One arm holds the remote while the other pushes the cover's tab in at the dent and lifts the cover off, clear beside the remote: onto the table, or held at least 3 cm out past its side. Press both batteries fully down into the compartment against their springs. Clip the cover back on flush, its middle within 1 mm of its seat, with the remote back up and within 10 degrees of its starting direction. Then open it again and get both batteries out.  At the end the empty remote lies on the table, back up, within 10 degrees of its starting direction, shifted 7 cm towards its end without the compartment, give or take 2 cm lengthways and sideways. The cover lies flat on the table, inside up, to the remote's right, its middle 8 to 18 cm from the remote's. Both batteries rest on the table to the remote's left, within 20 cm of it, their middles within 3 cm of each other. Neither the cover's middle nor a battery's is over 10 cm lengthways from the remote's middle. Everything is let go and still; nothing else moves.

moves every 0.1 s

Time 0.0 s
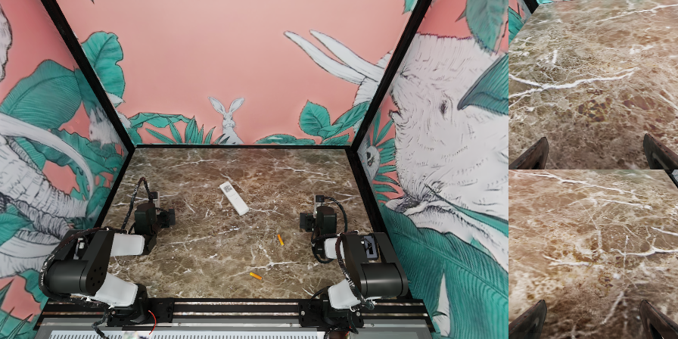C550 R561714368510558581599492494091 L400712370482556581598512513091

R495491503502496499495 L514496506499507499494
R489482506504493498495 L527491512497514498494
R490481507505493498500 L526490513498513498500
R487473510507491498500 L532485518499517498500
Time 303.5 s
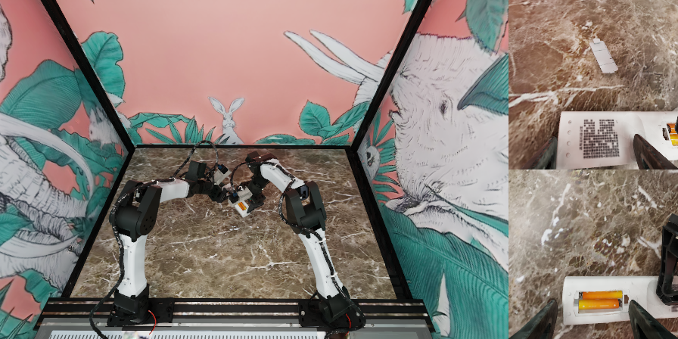C550 R485712374455586478441490580070 L468715396568565534557482420072

L497504501500499503495
L497504500500499503495
L497505501500499503495
L496505501500499503495
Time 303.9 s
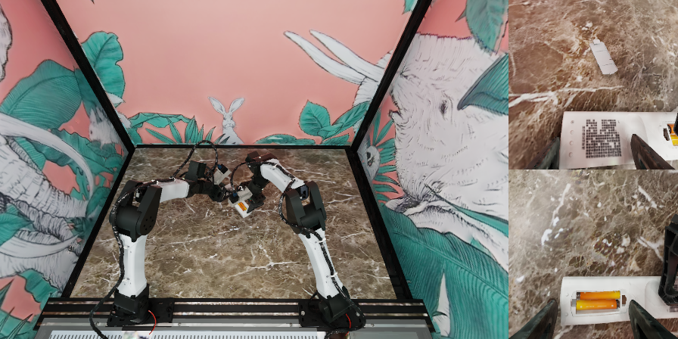C550 R485712374455586478441490580070 L468715396568565534558480421067

L496505501500500504500
L496505501501500504500
L496505501501500504500
L496505501501500504500
L496505501501500504500
L496505501501500504500
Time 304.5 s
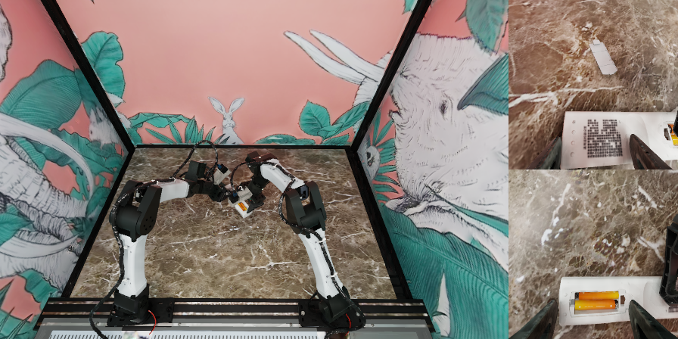C550 R485712374455586478441490580070 L468715396569564534558480421065

L496505501501500504500
L496505500500499504500
L497505500500499503500
L497505500499499503500
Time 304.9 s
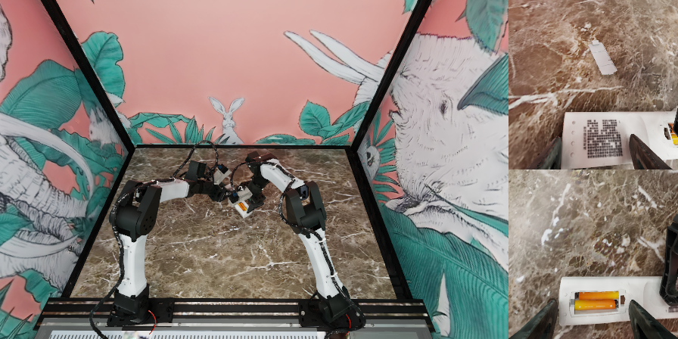C550 R485712374455586478441490580070 L468714396569564534557482420065

L497505500499499503500
L497505500499498503500
L497505500499498503500
L496505500499498503500
L496505500499498503500
L497505500499498503500
L497505500499498503500
L497505500499498503500
R502500498500501500500 L498503500499499501500
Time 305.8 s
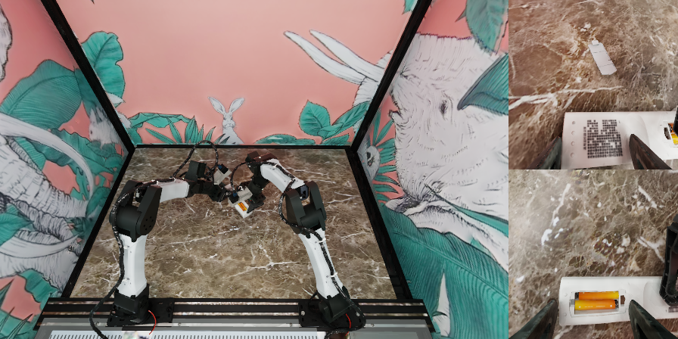C550 R485712374455586478441490580070 L468714396569564534556482419064

R504501496 L500500500500500500500
R504499497
R501494501
R502495502502501500500
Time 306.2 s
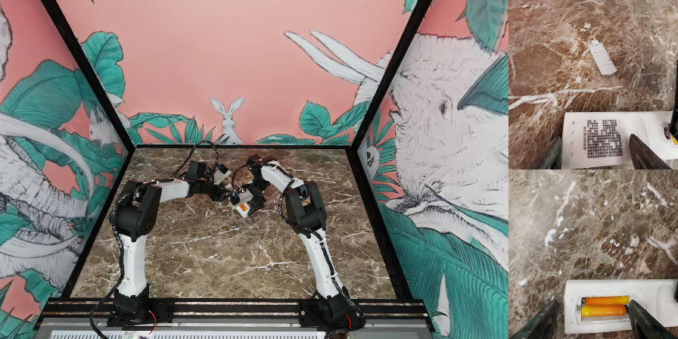C550 R485714373454585476442492581070 L468714396569564534556482419064

R502495502
R502494502
R502494502
R502494502
R502494502
R502495502
R502495502
R502495502
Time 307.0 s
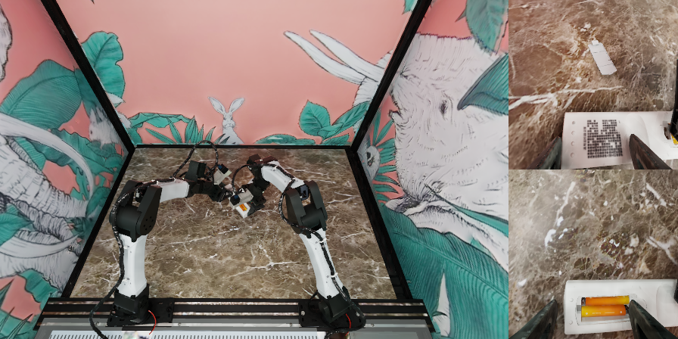C550 R485715373454585476442491581070 L468714396569564534556482419064

R502495502
R502495502
R502495502
R501495502
R501495501
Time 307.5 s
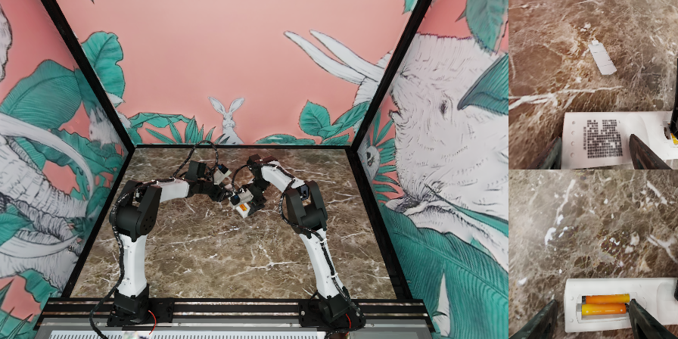C550 R486715373454586477442491581070 L468714396569564534556482419064

R500495501
R500495501
R499495501
R499495501
R500498501500500500500
R500500501
R500501501499499500500
R499502501
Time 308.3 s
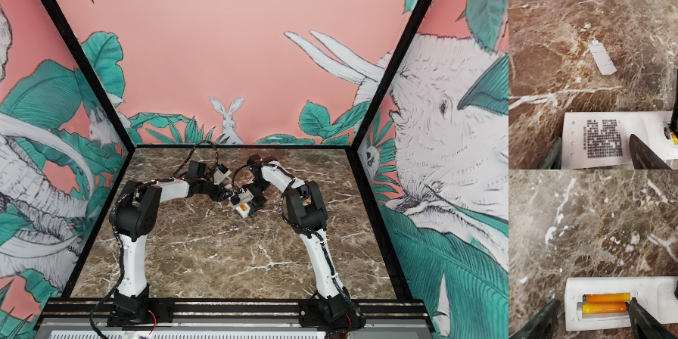C550 R486714373455586477442492581070 L468714396569564534556482419064

hold
R499502501
R500502501
R500502501
R499502501
R499502501
R499502501
R499502501
R499502501
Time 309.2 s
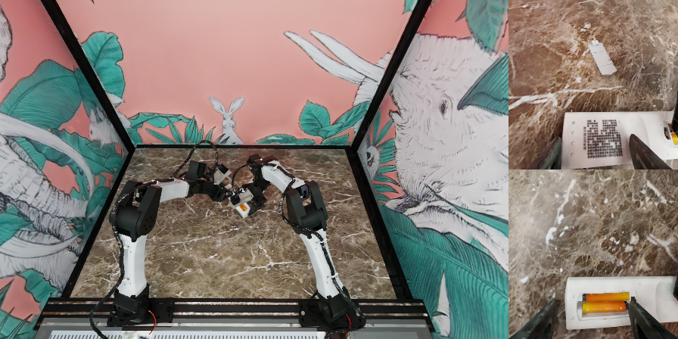C550 R486714373455586477442491581070 L468714396569564534556482419064

R500503501
R500504500
R500504500
R500504500
R500505500
R500506500
R500506500
R500506500
R500506500
R500506500
R500506500
R500506500
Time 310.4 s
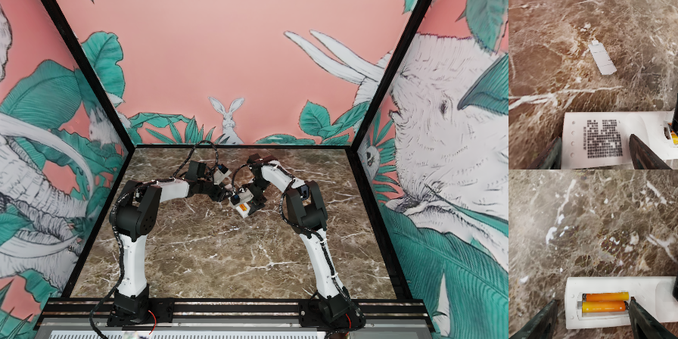C550 R486714373455586477442491581070 L468714396569564534556482419064

R500505500
R500504500
R500504501
R500503501
R500503501
R500503500
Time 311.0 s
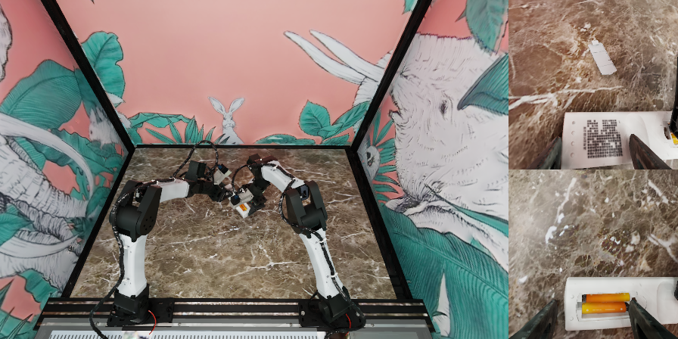C550 R486714373455586476441492581070 L468714396569564534556482419064

R500503500
R500503500
R500503500
R500503500
R500503500
R500503500
R499503502500500500495
R498502503501500501495
R498502503501500501495
R499502502500500500495
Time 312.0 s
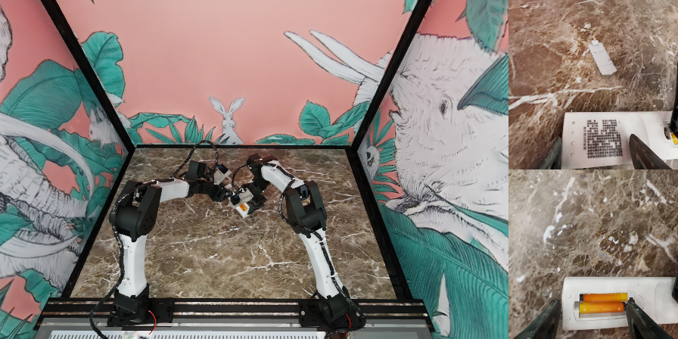C550 R486714374455586477441491580064 L468714396569564534556482419064

R499502501500500500495
R499502501
R499502501
R499502501
R499502501
R499502501
R499502502
R499502501
R499502501
R499502501
R499502501
R499505501
R500507500499500500500
R500507499
R500507499
R500507499
R500507499
R500507499
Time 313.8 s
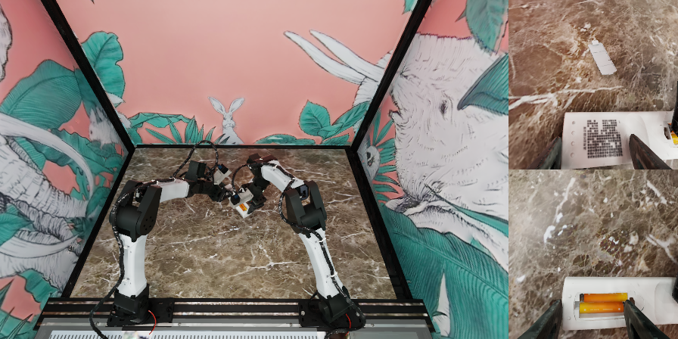C550 R486714373455586476441491580061 L468714396569564534556482419064

R500507499
R500506499
R500507499
R500507499
R500507499
R500507499
R500507499
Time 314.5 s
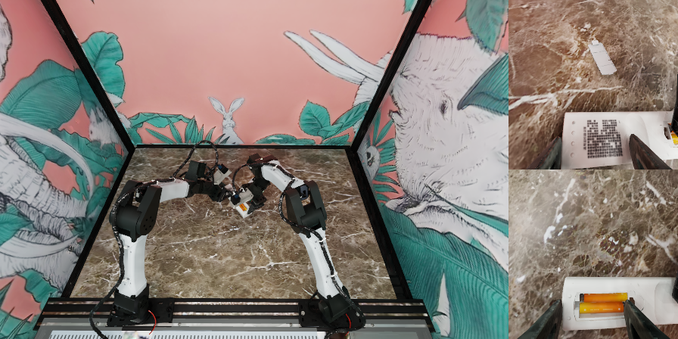C550 R486714373454586476441491580061 L468714396569564534556482419064

R500506499
R501506500
R501506500
R502506500
R500502501500500499495
R499498502501500501495
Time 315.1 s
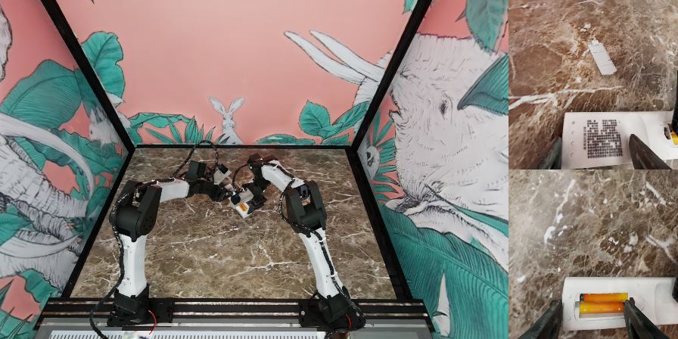C550 R486714373454585475441491580060 L468714396569564534556482419064

R499498502501500501495
R499498502501500501507
R498498501
R498499501
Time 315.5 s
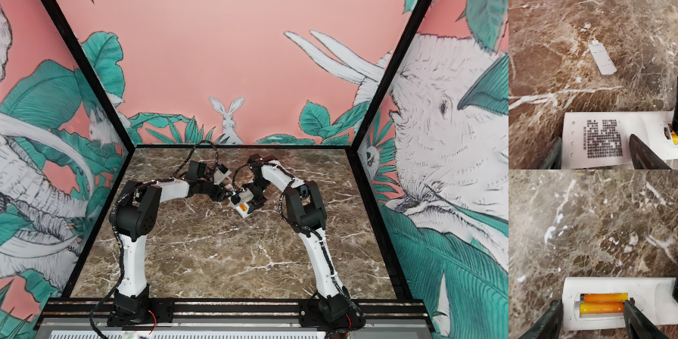C550 R486714373454585475441491580060 L468714396569564534556482419064

R498499501
R498499502
R498499502
R499499502
R498498502
R498499502
R498499501
R498498502
R498499502
R498487504504500502500
R497475505506500503500
R497472505507500504500
R497469506507500504500
R497466506510500505500
R497462505513500507500
R497462505515500508500
R496462506516500508500
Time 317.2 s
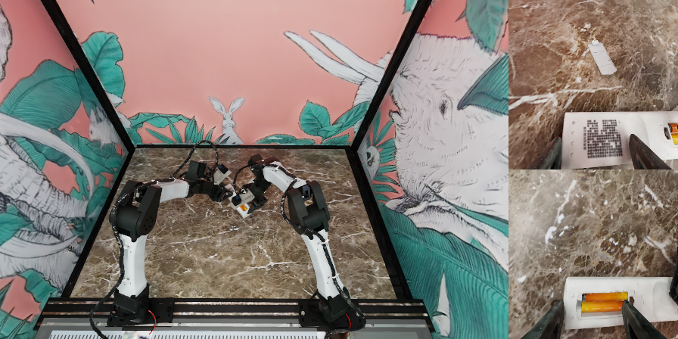C550 R486713373452585480441486580057 L468714396569564534556482419064

R495463507517500508500
R496466506516500508500
R497468506515500507500
R497467507515500507500
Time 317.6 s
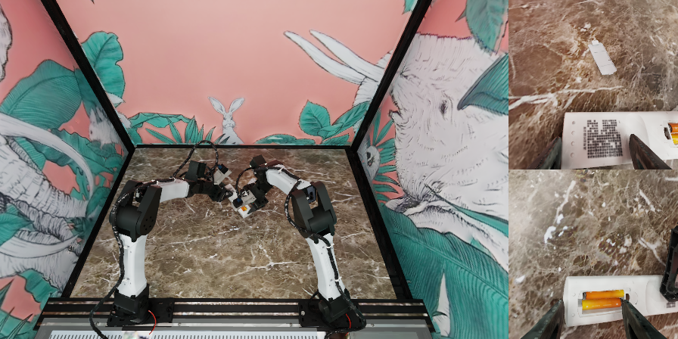C550 R486712373448585487442477578057 L468714396569564534556482419064

R496468506513500506500
R497468506511500505500
R497474506508500504500
R498479504506500503500
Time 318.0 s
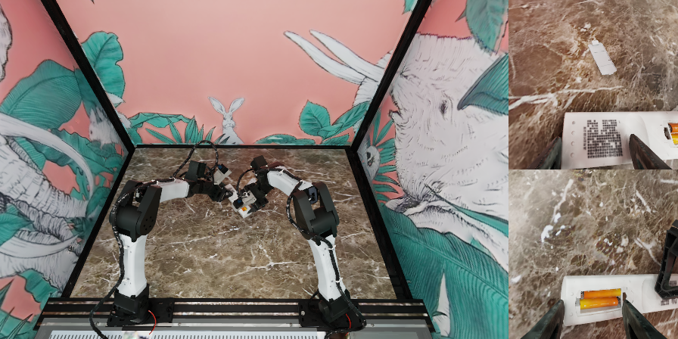C550 R486712373447584489442473577057 L468714396569564534556482419064

R498482504505500502500
R498485503505500502500
R498487503504500502500
R499490503503500502500
R499492503503500501500
R498494502
R498494502
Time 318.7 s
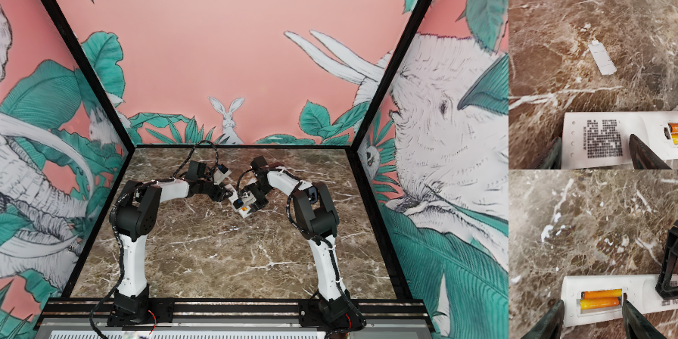C550 R486712373447584489442474577057 L468714396569564534556482419064

R499494503
R499493503
R499492503
R498492503
R498492503
R499492503
R499492503
R499492503
R499492503
R498492503
R498492503
R499492503
R499492503503500501514
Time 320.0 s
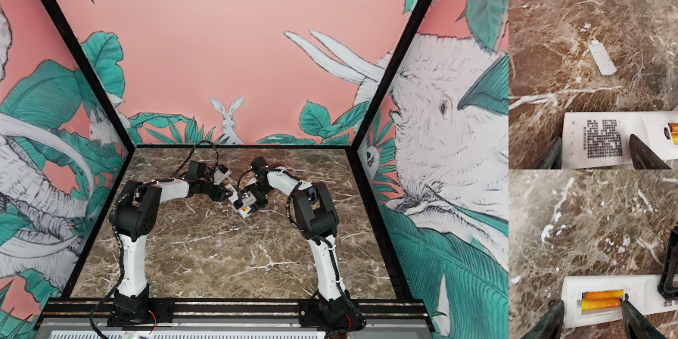C550 R486713373447584490442473577060 L468714396569564534556482419064

R499492503503500501513
R499492502502500501507
R500492500
R500492499
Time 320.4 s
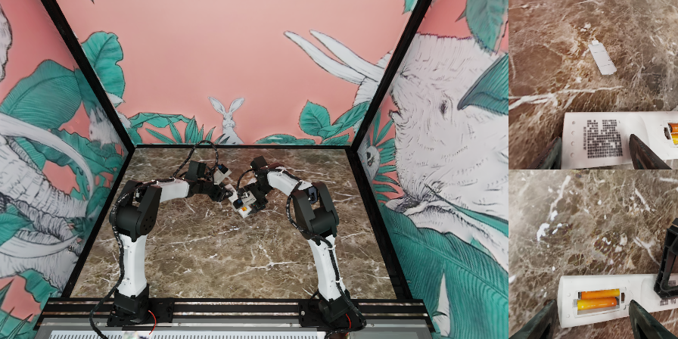C550 R486713373447584491443472577070 L468714396569564534556482419064

R500492499
R500496499499501500500
R500499499497501499500
R499501499495502499500
R499500500495502499500
R499494500497502500500
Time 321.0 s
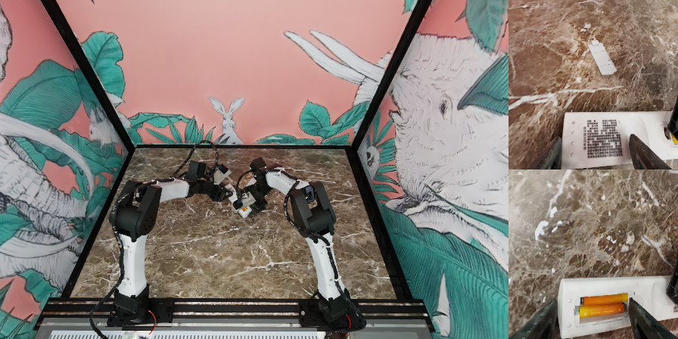C550 R486716373448584488443476578070 L468714396569564534556482419064

R500494499497501499500
R500496499497501499500
R500497498497501499500
R500498498
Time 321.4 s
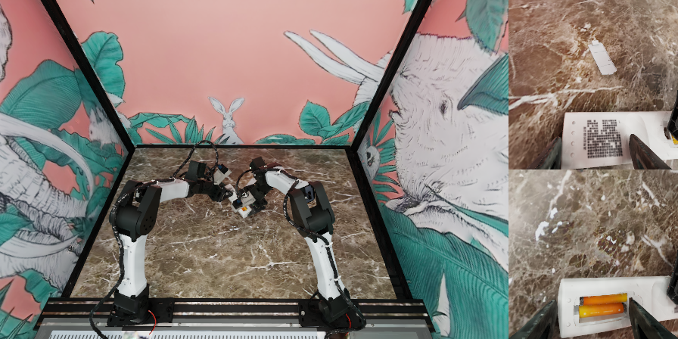C550 R486716373448584486442477579070 L468714396569564534556482419064

R500498498
R500498498
R500498498
R500498498
R500498499
R500498499
hold
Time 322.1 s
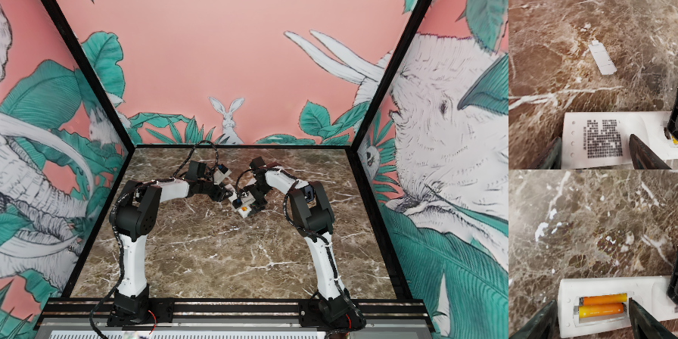C550 R485716373448584486443478579070 L468714396569564534556482419064

hold
hold
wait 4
R500499500500500500495
R500499499500500500495
